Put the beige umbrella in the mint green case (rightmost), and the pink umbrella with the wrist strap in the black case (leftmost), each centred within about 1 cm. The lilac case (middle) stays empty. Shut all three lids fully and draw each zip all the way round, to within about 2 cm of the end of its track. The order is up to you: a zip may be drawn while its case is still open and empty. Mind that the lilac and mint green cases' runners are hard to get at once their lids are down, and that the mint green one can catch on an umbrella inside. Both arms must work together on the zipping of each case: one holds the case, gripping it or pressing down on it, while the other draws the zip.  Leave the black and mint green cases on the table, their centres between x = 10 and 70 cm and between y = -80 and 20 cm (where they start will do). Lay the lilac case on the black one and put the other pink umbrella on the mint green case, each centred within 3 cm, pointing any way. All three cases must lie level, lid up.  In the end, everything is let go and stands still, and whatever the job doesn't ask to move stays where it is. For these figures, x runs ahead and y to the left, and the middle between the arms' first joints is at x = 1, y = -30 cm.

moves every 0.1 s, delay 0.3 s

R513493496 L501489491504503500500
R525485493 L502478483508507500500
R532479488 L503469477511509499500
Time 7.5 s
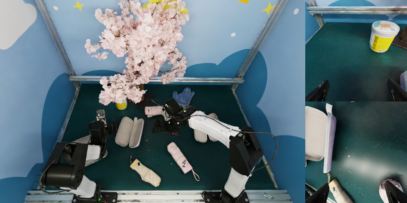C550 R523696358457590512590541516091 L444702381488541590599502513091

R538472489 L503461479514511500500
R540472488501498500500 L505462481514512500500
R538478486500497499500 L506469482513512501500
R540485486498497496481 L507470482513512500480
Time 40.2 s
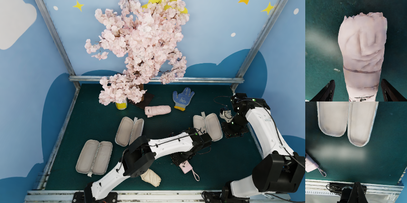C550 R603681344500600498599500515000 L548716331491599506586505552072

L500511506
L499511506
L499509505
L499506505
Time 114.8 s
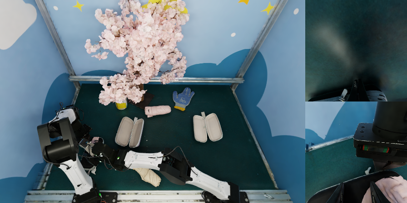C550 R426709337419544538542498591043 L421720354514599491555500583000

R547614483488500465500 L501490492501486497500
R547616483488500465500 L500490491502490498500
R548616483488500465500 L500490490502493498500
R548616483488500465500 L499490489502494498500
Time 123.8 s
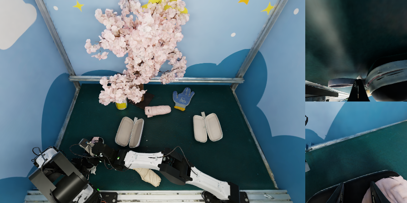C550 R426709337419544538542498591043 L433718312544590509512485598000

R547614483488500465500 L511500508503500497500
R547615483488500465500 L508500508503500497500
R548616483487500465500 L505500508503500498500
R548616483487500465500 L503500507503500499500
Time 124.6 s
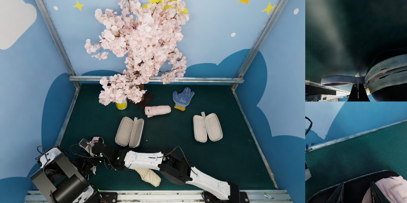C550 R426709337419544538542498591043 L437718312546589507511486598000

R548616483488500465500 L503500506503502498500
R548616483488500465500 L503500505503502498500
R547615483488500465500 L503500505503502498500
R547615483488500465500 L503500505503502498500
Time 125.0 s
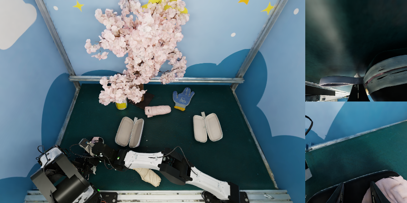C550 R426709337419544538542498591043 L437719313545589508511486598000

R547614483488500465500 L503500504503501498500
R548616483488500465500 L503500504502501498500
R548616483488500465500 L503500504
R547615483488500465500 L502500503
R547614483488500465500 L502500503
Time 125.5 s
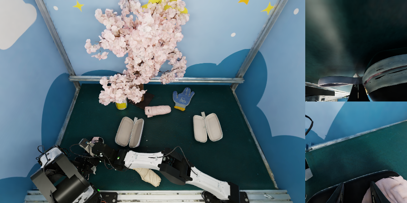C550 R426709337419544538542498591043 L437718313546589509511485598000

R524560491494500482500 L493483499
R502506498499500499500 L483466496
R504499497 L482454499
R508495495499500496500 L484452501
R513480493498500496500 L497464498499510500506
R518464490498500496500 L502473496499515501506
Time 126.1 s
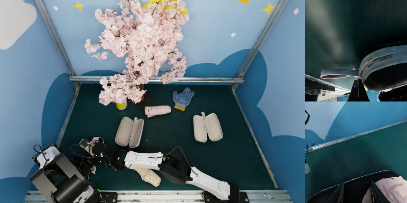C550 R426709338418543538542498591043 L434713314546588511510482598000

R518456490498500497500 L504481496500521503508
R514450490 L501484498501524506506
R527448488500500502500 L498485500502525508506
R543444485500501503500 L496486501503526509500
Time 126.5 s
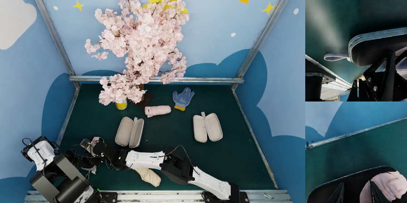C550 R430709336421548538542498591043 L431703317546588511517479596002

R556441482499501504500 L496487502503526509506
R555436484500502507500 L496488503503526510500
R549424487501502512500 L497489505503526510505
R545415489502503516500 L497489507503526510500
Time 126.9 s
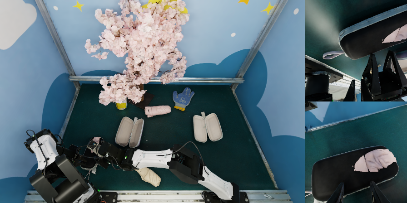C550 R444711332428560535541496591043 L433698319544590504541476588009

R543413492502504517500 L496491507504526510505
R544419492502504517500 L495492507504525511500
R546429494501504515500 L494494506503525511505
R549438495501504514500 L493494506504526511500
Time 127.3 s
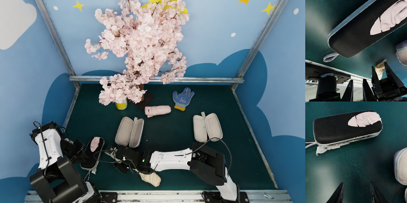C550 R468709326436569533541494591043 L435695322538592499564474573015

R550444497501505513507 L492494506504526511505
R550448497501504513507 L492495506504526511500
R550453499501504513510 L492495507505526511506
R550457501501504513507 L491494508505526511500
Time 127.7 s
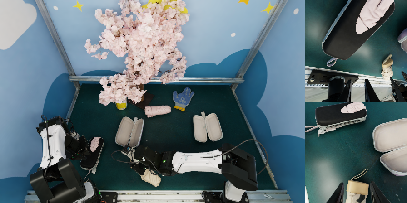C550 R489702323439572534544495590044 L437693325532595495581476553020

R551462501501503512510 L491494510506526512505
R551465501501502512506 L490493511507526512500
R551467501502501511509 L491494512507526512505
R551470500502501510506 L490493513508526512500
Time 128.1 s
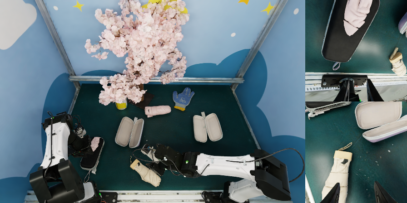C550 R512700322443574536549496587057 L438692326525597492593479530027

R551473500503500509510 L490492515509526513505
R552476499503499508506 L489491516510526513500
R553479498503498507509 L488493514508519511500
R553481497503497506506 L487494512507511509500
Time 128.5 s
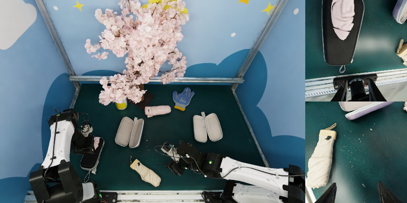C550 R537699323447576537556499583070 L439691328516598491599484501033

R530482495504495506500 L487495510505505507500
R507482494505492506500 L488495509504503506500
R488480494507489507500 L489495509504502506500
R486478500508493509500 L489495509504502506500
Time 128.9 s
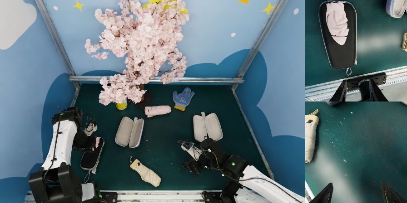C550 R557699325451578539562500578078 L439691329511599493598488487035

R486474505510495510500 L491496507504501505500
R486473507511496510500 L493498505502501503500
R487475508510497509500 L496499502
R489478508509498508500 L499499501
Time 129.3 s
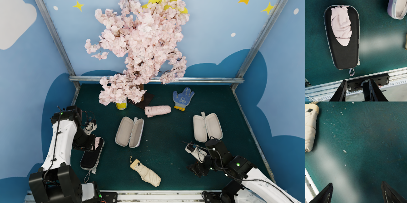C550 R559701321451580533558502581078 L438690331508600495598491485035

R492484507506499506500
R495489506504500503500
R497493504
R499494503
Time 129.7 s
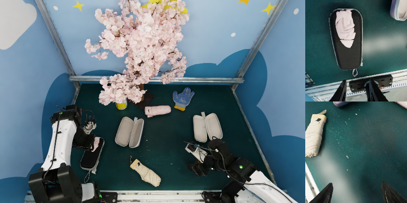C550 R557696322444575536555501583078 L437689332506600497598494483035

R500497502
R501499502
R502501501
R502501501
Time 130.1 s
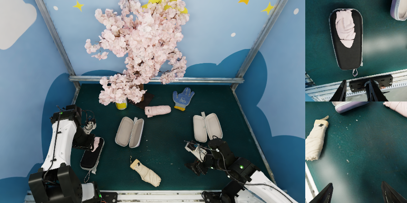C550 R556694323442572538555500584078 L437689332506600497598494483035

R502501501
R502501501
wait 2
L511502510504499502500
L522505520508499504500
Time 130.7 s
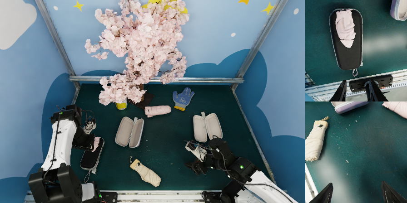C550 R556694323442572539555499584078 L437689332506600497598494483035

L528506526511499505500
L528508529513497506500
L526509531514495507500
L524509531514494507500
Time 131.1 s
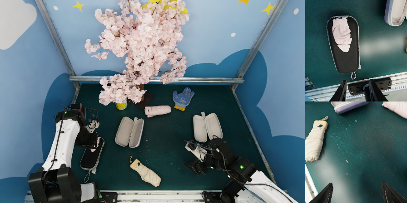C550 R556694323443572539555499583078 L441689335504600501598496480035

L524509533515494508500
L523509534514493508500
L521510533513493508500
L512509526510493506500
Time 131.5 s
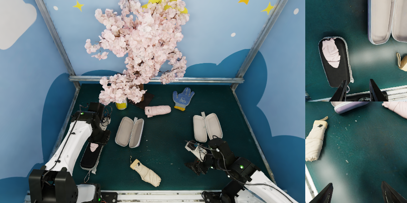C550 R556694323443572539555499583078 L452691342500599512598503478035

L508507523510493505500
L507507520509495505500
L508508518508496505500
L508509516506497505500
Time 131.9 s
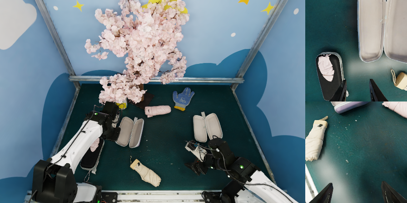C550 R556694323443572538555499583078 L460692350495597523598510480035

L505508514505496505500
L503507513505496505500
L503506512505497504500
L503505512505497504500
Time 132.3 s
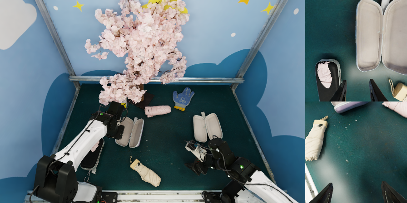C550 R556694323443573538555499583078 L464693354492595529598514483035

L504505512505498504500
L503505511504498503500
L501503509504498503500
L498502508503498502500
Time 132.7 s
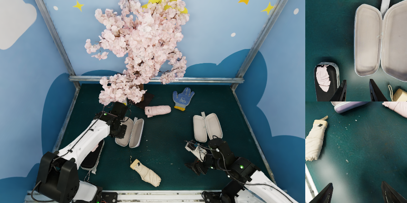C550 R556694323443573538555499583078 L466694356490594532597516484035

L498502507503498503500
L498503506502498502500
L498503506502498502500
L499502504
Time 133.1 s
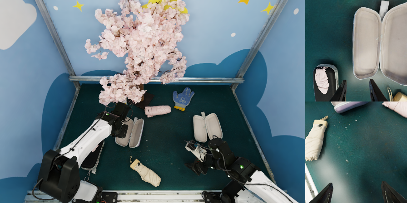C550 R556694323443573538555499583078 L467695358489594533597517485035

L499501503
hold
hold
hold
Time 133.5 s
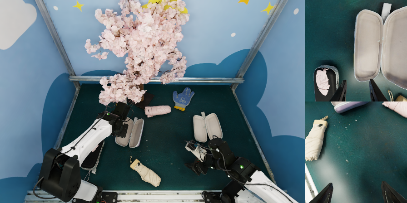C550 R556694323443573538555499583078 L467695359487593534597518486035

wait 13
L497513506501503501500
L495522512503505501500
L494526515503506501500
L494522519504506501500
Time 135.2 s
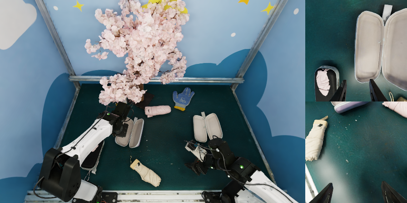C550 R556694323443573538555499583078 L466695359487593535597519487035

L496514521506505499500
L498512519505504499500
L498510516504504499500
L499509514503503499500
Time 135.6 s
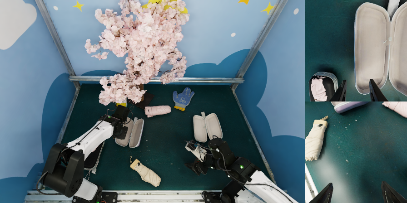C550 R556694323443573538555499583078 L465704361486593535596521482035

L498508511503502499500
L498508509502501498500
L498508508
L498508508
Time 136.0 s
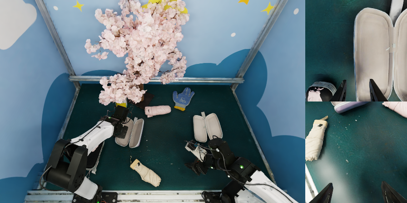C550 R556694323443573538555499583078 L464707365487592538596522480035

L498507507
L498504505
L498502504
L498501504
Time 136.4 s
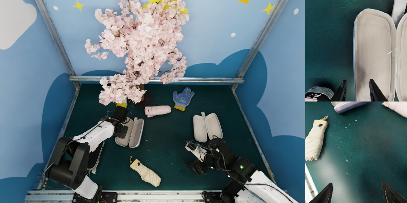C550 R556694323443573538555499583078 L464710366487591538596522480035

L498501503
L498501502
L498501502
hold
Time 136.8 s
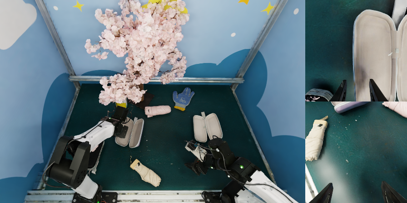C550 R556694323443573538555499583078 L464710367488591539596521480035

hold
hold
L500500500500500500493
L500500499500500501493
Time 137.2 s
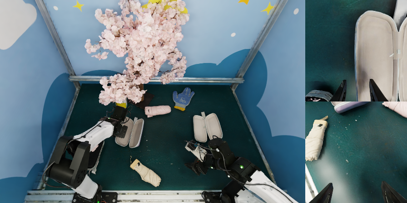C550 R556694323443573538555499583078 L464710367489591539596521480035

L500500499500500501486
L500500500500500501486
L500500500500500501486
L500500500500500500489
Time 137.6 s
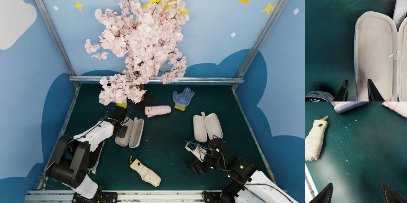C550 R556694323443573538555499583078 L464710367489591539596521480027

L500499500501500500491
L500499500501500500494
hold
hold
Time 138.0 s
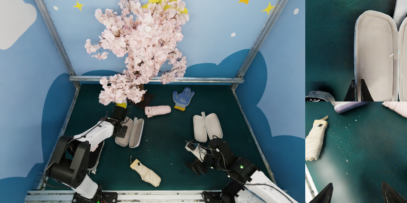C550 R556694323443573538555499583078 L464711368489591539596521480006

hold
hold
hold
hold
hold
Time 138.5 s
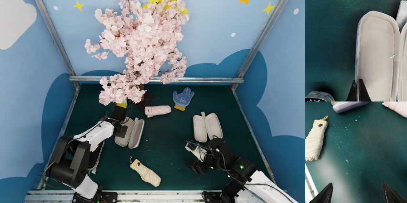C550 R556694323443573538555499583078 L464711368489591540596521480003

hold
L510495495499503501498
L521490492499505501498
L533490487499509501498
L541491484499511499498
L533493488499508498498
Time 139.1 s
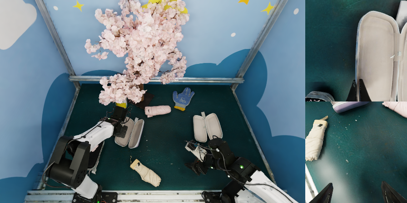C550 R556694323443573538555499583078 L465710367489591540595521479003

L533493489500507498498
L537493489500507498498
L534494490500506498498
L538494490500508498498
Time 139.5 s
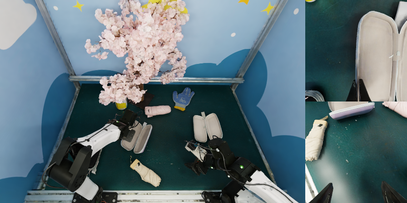C550 R556694323443573538555499583078 L475710363492591541592523467003

L537494492500507498498
L533494495500505498498
L533495496501505498498
L529496498501504498498
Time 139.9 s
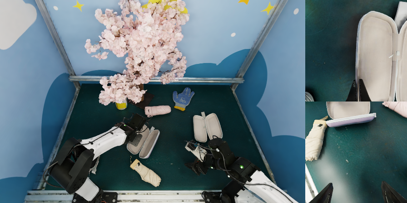C550 R556694323443573538555499583078 L486710357496591541588523458003

L527495499501503498498
L525496500501503498498
L521496500501502498498
L515496502
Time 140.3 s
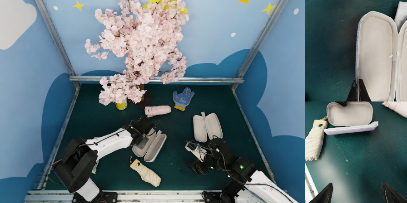C550 R556694323443573538555499583078 L494709354499591541584523451003

L513497503
L513499504500500498498
L514501503
L515502502500501498498
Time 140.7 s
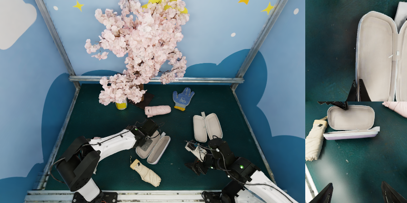C550 R556694323443573538555499583078 L499710353501591541582523448003

L516504501
L515504501
L512504501
L509504501
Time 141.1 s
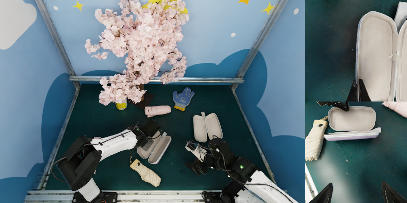C550 R556694323443573538555499583078 L501710353501591542582523447003

L508504501
L508504501
L508504501
L507504500
